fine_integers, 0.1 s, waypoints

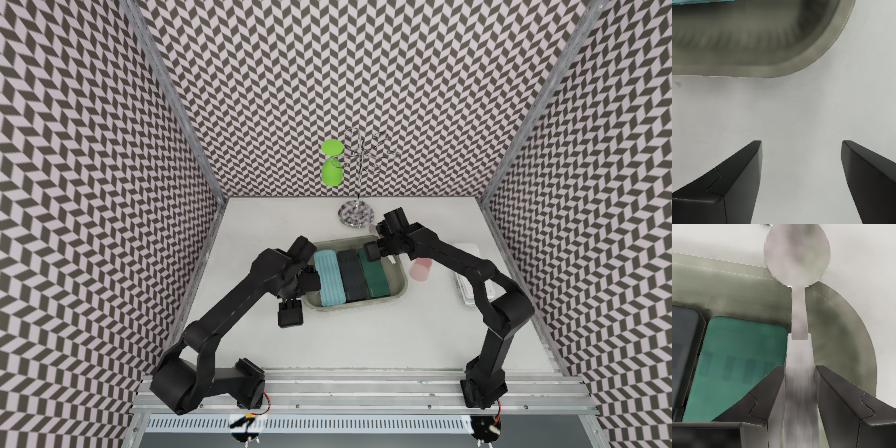R 426 -94 99, 54 19 -82, 35 -94 1, 12. L 220 202 143, 20 4 -98, -97 -15 -20, 40. Camera -124 69 877, 64 1 -77, 0 -100 -1
42599,-9415,9873,-28605,-5178,-8989,1231,22003,20157,14269,-22637,19323,-1890,3965

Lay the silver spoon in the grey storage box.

35215,-1013,9849,-28538,-4736,-9425,0,22014,20138,14240,-22624,19166,-1835,3974
